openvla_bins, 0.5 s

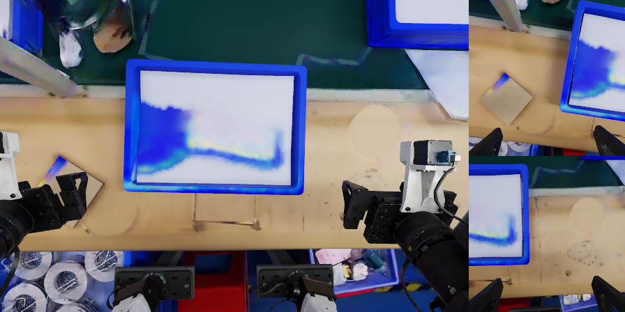R 230 52 416, -1 -42 91, 100 3 3, 95. L -299 45 426, -8 -38 92, 99 -15 2, 95. Camera 723, 4 -6 -100

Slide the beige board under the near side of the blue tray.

128 128 128 128 128 128 255 82 128 160 110 135 91 255
